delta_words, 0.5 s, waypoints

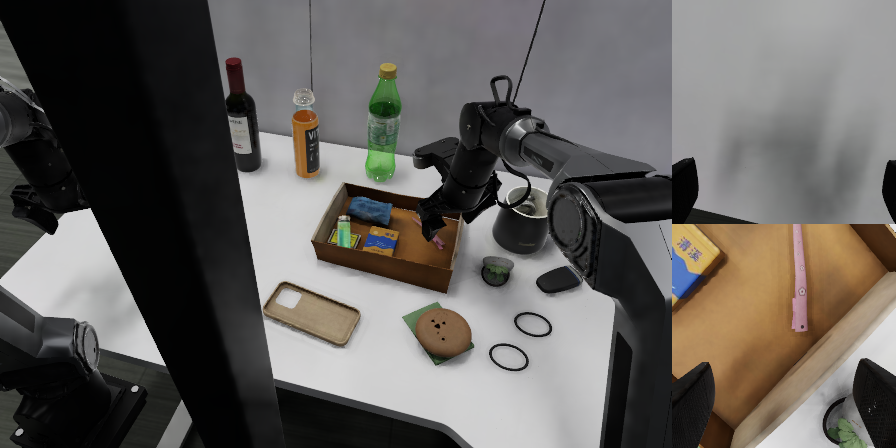R 183 562 571, -7 98 17, 90 -1 44, 73. L -378 522 524, -3 99 16, 100 4 -6, 99. Camera 653, 0 70 71, 100 0 0

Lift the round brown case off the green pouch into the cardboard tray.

R left 13 down 16 near 177 tipaway 7 cw 1 tipleft 4 open 26 L right 0 open 1
